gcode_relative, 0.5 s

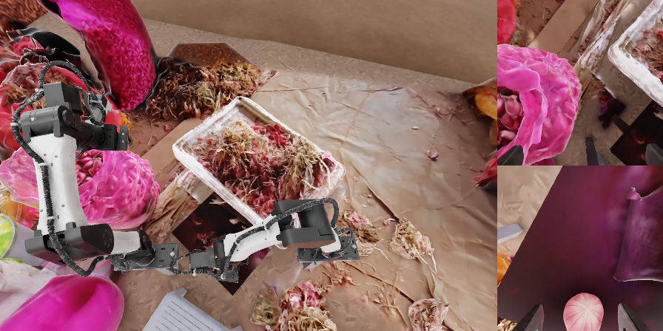R -43 25 327, 0 0 -100, 99 -16 0, 58. L 269 347 650, 46 -2 -89, -3 -100 1, 94. Camera -174 -36 1244, 50 -1 -86, -4 -100 -1

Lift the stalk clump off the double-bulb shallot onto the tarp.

T1 G91 G1 X13.2 Y-17.4 Z44.1 A0.1 B-0.4 C-0.2 S58.3
